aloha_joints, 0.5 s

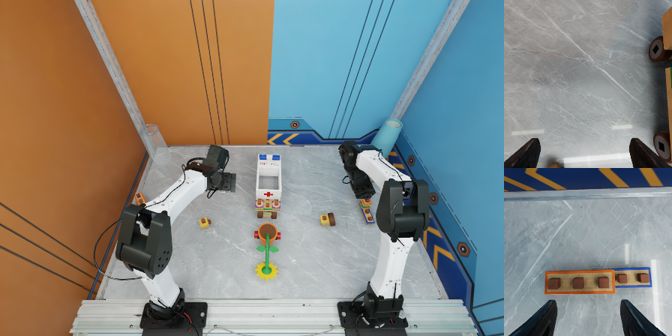R joints 2 119 97 -67 32 91, 405 -379 98, 4 -53 -85, -100 -2 -3, 60. L joints -20 99 78 -39 -7 -14, 413 184 136, 51 -4 -86, -7 -100 1, 84. Camera -135 58 871, 65 1 -76, 0 -100 -1
[-0.342, 1.726, 1.355, -0.683, -0.130, -0.237, 0.90, 0.037, 2.077, 1.693, -1.167, 0.554, 1.588, 0.64]

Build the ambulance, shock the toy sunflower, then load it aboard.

[-0.342, 1.726, 1.355, -0.683, -0.130, -0.237, 0.90, -0.102, 1.917, 1.536, -1.139, 0.267, 1.422, 0.27]
